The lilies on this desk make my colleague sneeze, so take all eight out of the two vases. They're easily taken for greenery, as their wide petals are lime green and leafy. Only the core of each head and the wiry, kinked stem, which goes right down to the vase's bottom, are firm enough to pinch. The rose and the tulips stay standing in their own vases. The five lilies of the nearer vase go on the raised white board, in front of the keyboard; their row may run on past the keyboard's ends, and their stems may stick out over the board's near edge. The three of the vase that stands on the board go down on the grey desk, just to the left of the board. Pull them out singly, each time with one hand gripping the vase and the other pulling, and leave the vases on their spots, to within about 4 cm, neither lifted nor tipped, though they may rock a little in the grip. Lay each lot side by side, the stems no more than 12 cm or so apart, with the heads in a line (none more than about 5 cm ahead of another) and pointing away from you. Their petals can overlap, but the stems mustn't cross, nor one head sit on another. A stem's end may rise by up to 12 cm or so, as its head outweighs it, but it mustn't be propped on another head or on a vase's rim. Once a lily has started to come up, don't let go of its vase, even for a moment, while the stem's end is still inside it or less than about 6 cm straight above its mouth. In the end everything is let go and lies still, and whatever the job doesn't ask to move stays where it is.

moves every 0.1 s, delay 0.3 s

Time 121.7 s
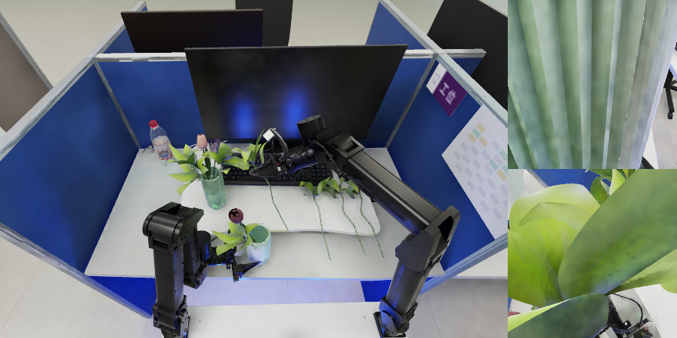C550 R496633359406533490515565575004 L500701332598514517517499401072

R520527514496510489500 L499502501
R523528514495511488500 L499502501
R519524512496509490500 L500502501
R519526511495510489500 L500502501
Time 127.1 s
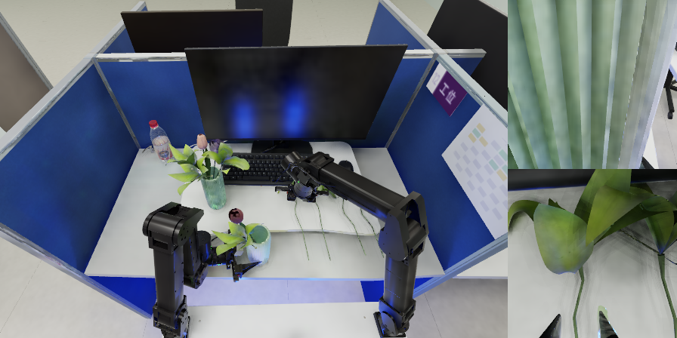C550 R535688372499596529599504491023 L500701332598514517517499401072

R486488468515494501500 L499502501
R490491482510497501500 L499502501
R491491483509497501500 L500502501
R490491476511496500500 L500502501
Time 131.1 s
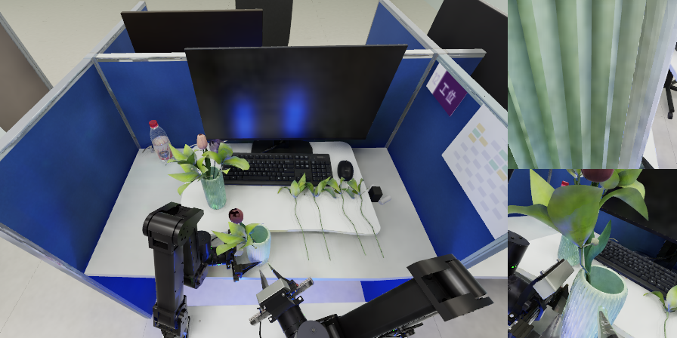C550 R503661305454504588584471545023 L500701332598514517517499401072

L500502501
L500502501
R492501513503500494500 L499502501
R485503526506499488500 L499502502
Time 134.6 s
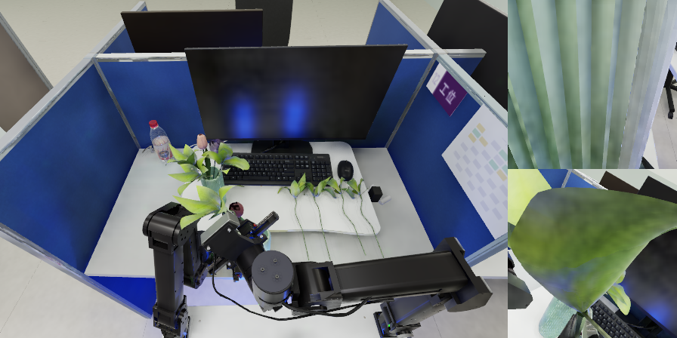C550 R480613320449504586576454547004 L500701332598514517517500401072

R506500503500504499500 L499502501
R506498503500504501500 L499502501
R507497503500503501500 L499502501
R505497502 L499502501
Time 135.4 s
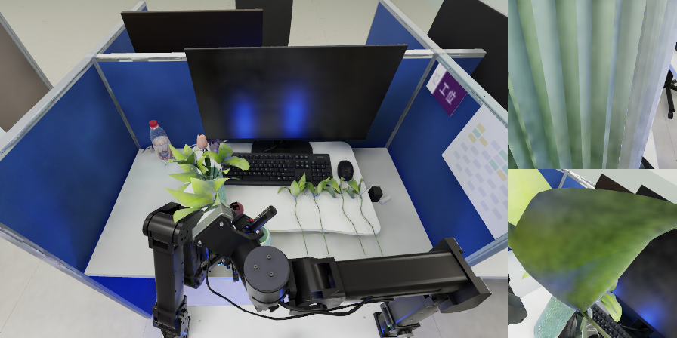C550 R480608319451505587576453545004 L500701332598514517517500401072

L499502501
L499502501
R507503513496502500500 L499502501
R514505526492503500500 L500502501
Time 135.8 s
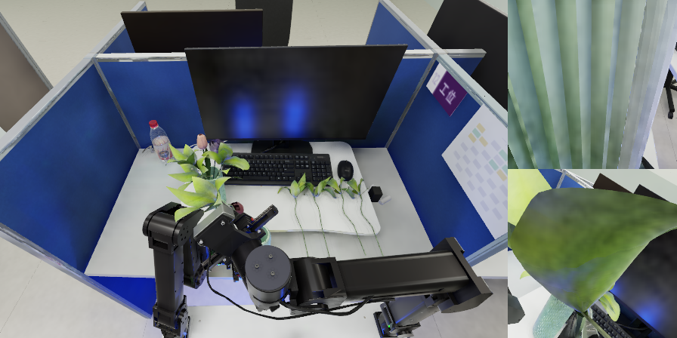C550 R481608319452505587576453545004 L500701332598514517517500401072

R519507533489503500500 L500502501
R512505520492501501500 L499502502
R510507519491500501500 L499502502
R512508525489501501500 L499502501
R517509532488502500500 L499502501
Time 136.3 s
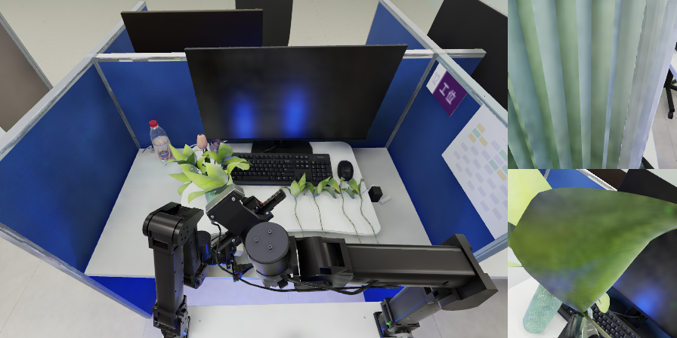C550 R486609329456512589578456545004 L500701332598514517517500401072

R511507520492501500500 L499502501
R510510518490501500500 L499502501
R513513523487502500500 L499502501
R516516528486503500500 L500502501
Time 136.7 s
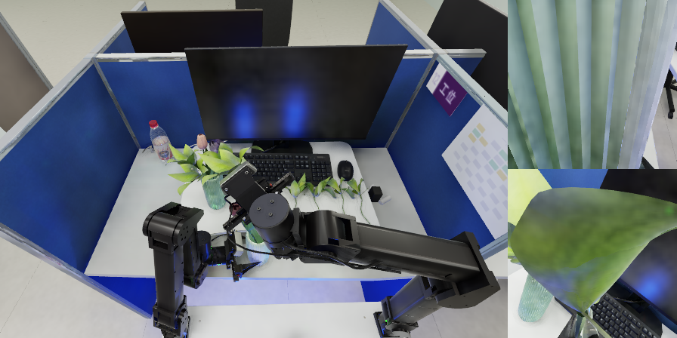C550 R491611339458523588579461547004 L500701332598514517517500401072

R514524525484503499500 L500502501
R512528523482503499500 L499502502
R510524517485503500500 L499502502
R509527514485503500500 L499502501
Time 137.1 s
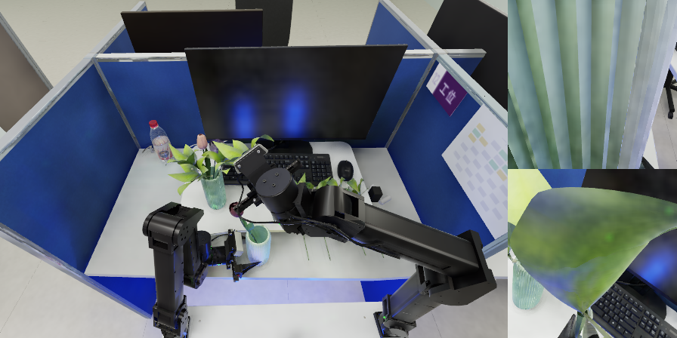C550 R497615349461535585581469550004 L500701332598514517517500401072

R510530515483504500500 L499502501
R507524512486503499500 L499502501
R507528509485503499500 L499502501
R507532509483504500500 L500502501
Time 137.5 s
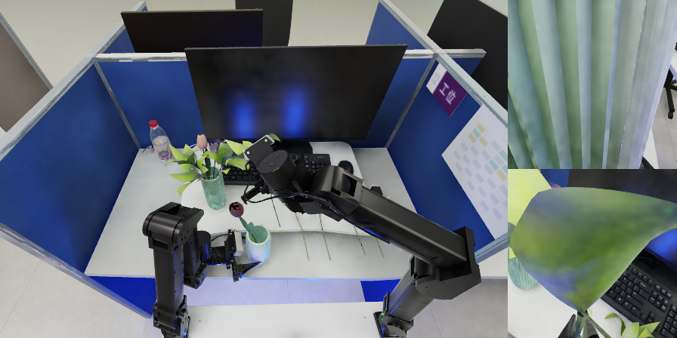C550 R502624357465552578583478551004 L500701332598514517517500401072

R506526507486504500500 L500502501
R505529505486503500500 L499502502
R506533506483504500500 L499502502
R505527505486504500500 L499502501
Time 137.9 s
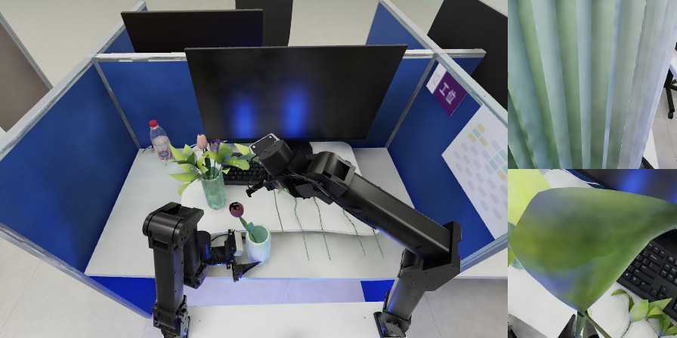C550 R505634361470566569586487550004 L500701332598514517517500401072

R506530504485504499500 L499502501
R506532504483504500500 L499502501
R506527504487503499500 L499502501
R506529503486503499500 L499502501
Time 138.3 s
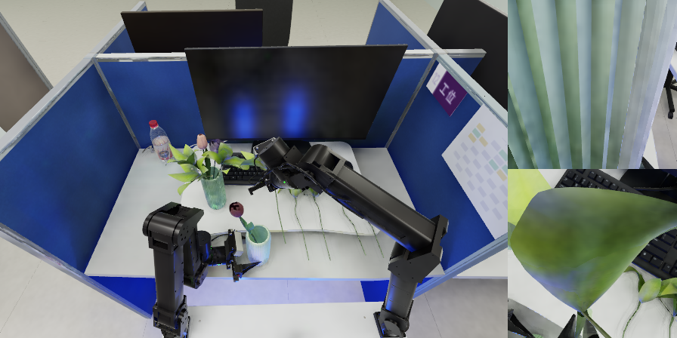C550 R507644364473577558588495547004 L500701332598514517517500401072

R506532504483504500500 L500502501
R506528504486504499500 L500502501
R507529503485504499500 L499502502
R505531503483504500500 L499502502
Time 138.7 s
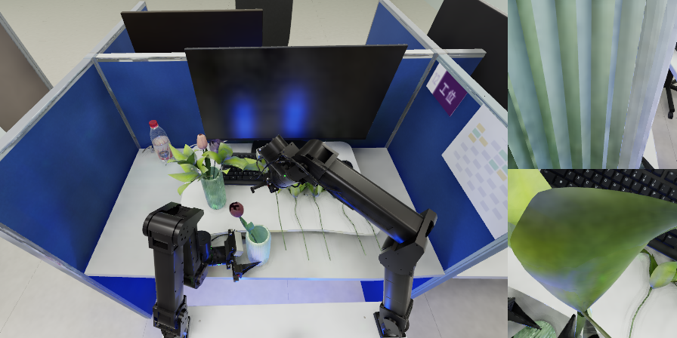C550 R510653366475586545590503543004 L500701332598514517517500401072

R506527503486503499500 L499502501
R507529502485503499500 L499502501
R506530502483504500500 L499502501
R506526502485504499500 L499502501
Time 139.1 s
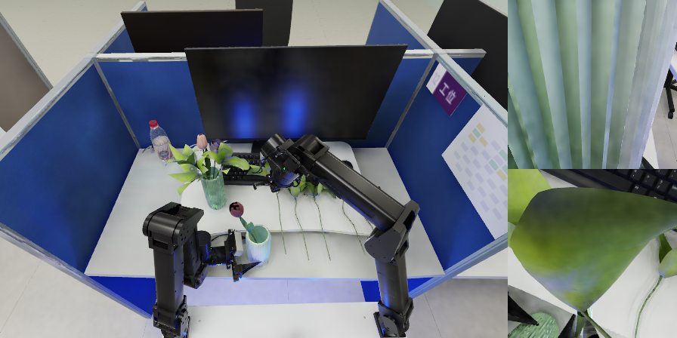C550 R513666370479594527593510536004 L500701332598514517517500401072

R508529502484504499500 L500502501
R506530501482504500500 L500502501
R506526500485503499500 L499502501
R507526498487502498500 L499502502498499501516
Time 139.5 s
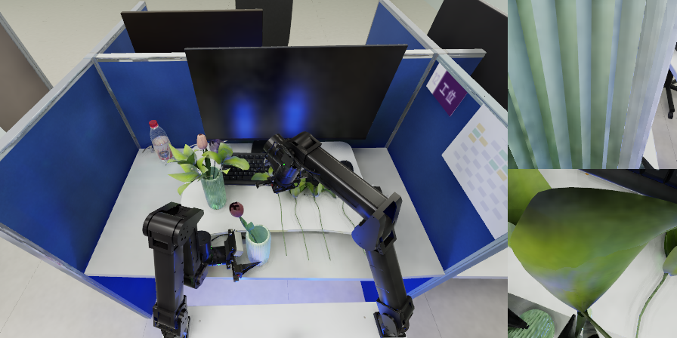C550 R514675372480597512594516530004 L500701332598514517517500401072

R503523497489501500500 L499502502498499501516
R504524498489502500500 L500499497498501499511
R504520498490502500500 L500498497
R501515496493501500500 L501498498
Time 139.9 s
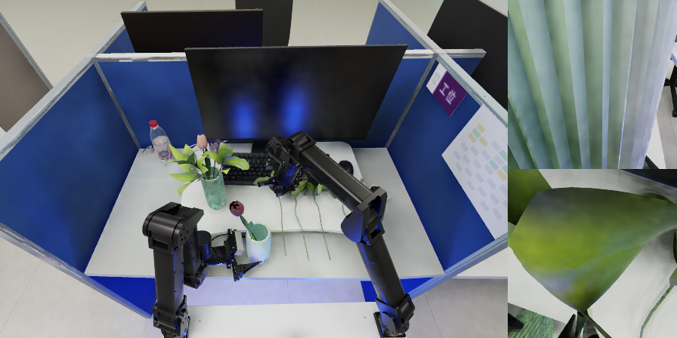C550 R516684374481598499595519524004 L500702333597515519519500402081

R500513495495500500500
R500512495496500500500
R500511496496500500500
R500510497496500500500
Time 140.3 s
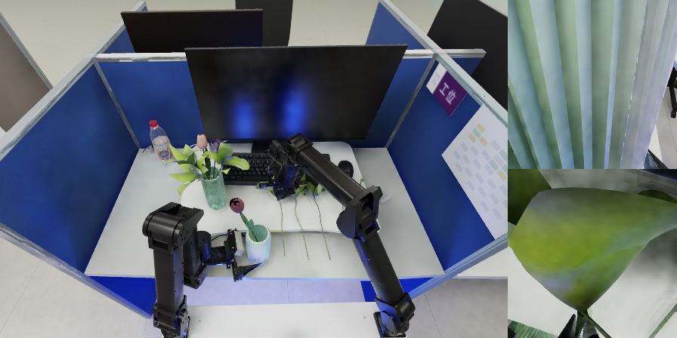C550 R517691374481598491596521519004 L500702332597515519519499402087

R501510496496500500500
R501511496496499500500
R500509496497499500500
R500506496497499500521
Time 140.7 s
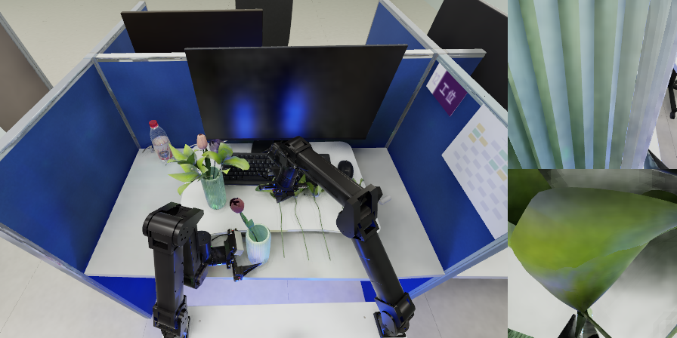C550 R517694374480598490596521519004 L500701332597515518519499402087

R501504496497500499521
R501503496497500499512
R501502495
R501502495
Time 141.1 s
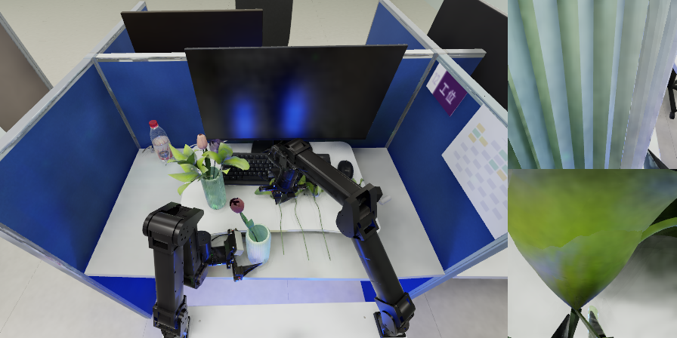C550 R517696374480597489596522519022 L500701332597515518519499402087

R501502496
R500501497
hold
hold
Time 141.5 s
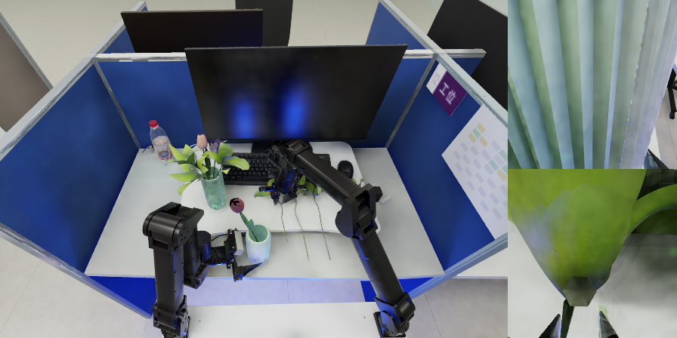C550 R517697374481597487596521519023 L500701332597515518519499402087

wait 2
R502486500503498502500 L486498498
R504471500506495505500 L473496496
R504462501508494506500 L469496495
R497465503511493509540 L472494494
R490473502512491510540 L473491495504501500500
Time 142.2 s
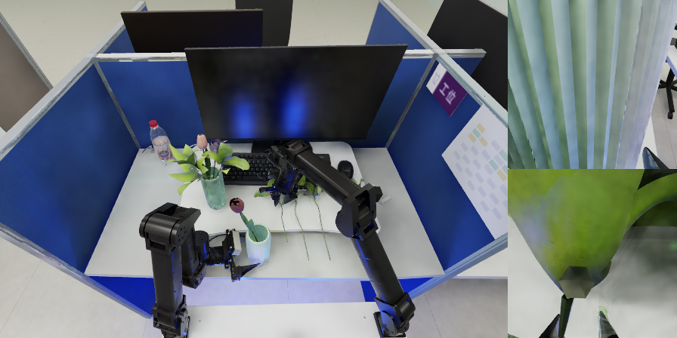C550 R518694373480597488595523521023 L495701332597515519520496402087

R482481504514489512540 L474484498504498499494
R477487505515488513530 L475477501504495498494
R483492506511492509518 L485482502503497499488
R485492507510494508506 L487480504503496499488
